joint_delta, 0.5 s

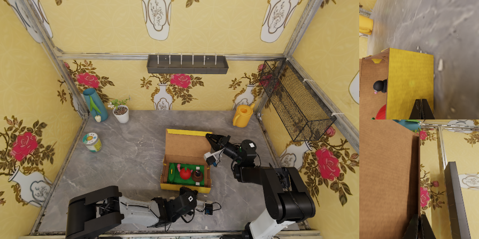R joints 1 97 34 65 -49 -90, 398 -167 197, 64 77 2, -4 0 100, 2. L joints -73 107 46 21 -23 47, 193 -104 43, 58 -57 -58, -68 6 -73, 0. Camera -68 -16 845, 66 -2 -75, -2 -100 1

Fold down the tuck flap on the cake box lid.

R505537497588498485498
